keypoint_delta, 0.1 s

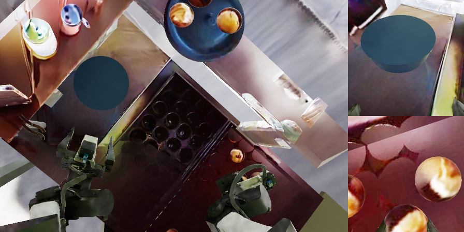R 372 954 -170, 49 83 26, 48 0 -88, 35. L -42 902 -40, 24 45 86, 96 1 -27, 92. Camera 962, 19 98 2, 98 -19 0

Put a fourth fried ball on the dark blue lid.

R499478501505501492496501508 L500500500504500499495500501
